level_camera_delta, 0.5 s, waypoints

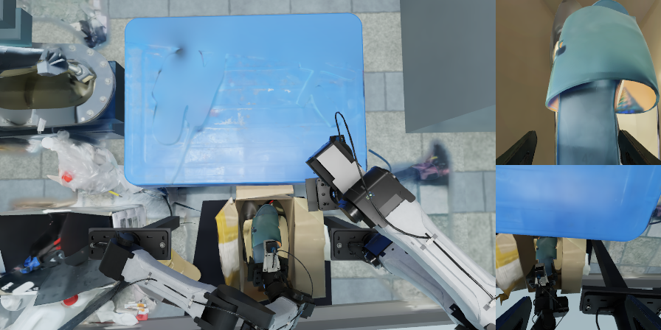R 180 741 -20, 1 100 -1, 100 -1 10, 91. L 34 1086 -246, -22 88 41, 97 22 6, 80. Camera 858, -1 100 5, 100 1 0

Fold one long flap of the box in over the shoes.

R500500500500500500501 L516362476496501501501
